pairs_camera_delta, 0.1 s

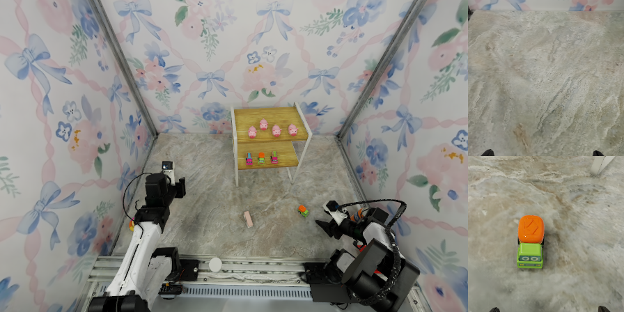R 379 261 828, -50 -9 86, 73 -57 37, 64. L -242 98 809, 2 -36 93, 100 1 -2, 63. Camera 869, -1 -63 -78

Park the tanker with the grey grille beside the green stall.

R: position x=-9 y=+5 z=-9 rotation rx=-0.2 ry=-4.7 rz=+1.4 grip=+1 | L: position x=+0 y=+0 z=+0 rotation rx=+0.0 ry=+0.1 rz=+0.0 grip=+1
